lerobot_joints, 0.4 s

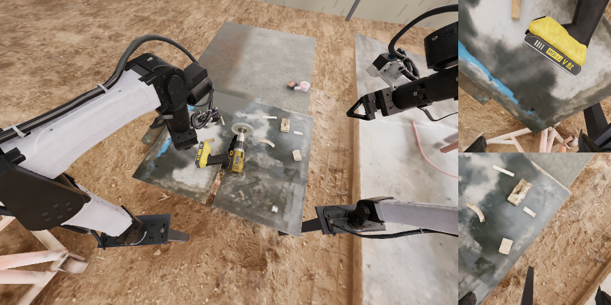R joints 6 73 89 -78 -4 -9, 270 -334 307, 47 13 -88, 29 -96 1, 92. L joints -41 95 93 -84 -11 28, 255 204 217, 19 11 -98, -91 -36 -22, 73. Camera -48 83 648, 49 -5 -87, -5 -100 2
{"right_j1.pos": 6.5, "right_j2.pos": 72.5, "right_j3.pos": 89.3, "right_j4.pos": -78.3, "right_j5.pos": -4.1, "right_j6.pos": -8.8, "right_grip.pos": 100, "left_j1.pos": -41.1, "left_j2.pos": 95.1, "left_j3.pos": 93.4, "left_j4.pos": -84.2, "left_j5.pos": -11.3, "left_j6.pos": 27.6, "left_grip.pos": 80}

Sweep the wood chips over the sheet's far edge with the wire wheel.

{"right_j1.pos": 18.9, "right_j2.pos": 71.4, "right_j3.pos": 84.1, "right_j4.pos": -72.8, "right_j5.pos": -1.6, "right_j6.pos": -5.8, "right_grip.pos": 100, "left_j1.pos": -35.7, "left_j2.pos": 89.0, "left_j3.pos": 90.8, "left_j4.pos": -83.3, "left_j5.pos": -10.1, "left_j6.pos": 22.2, "left_grip.pos": 80}
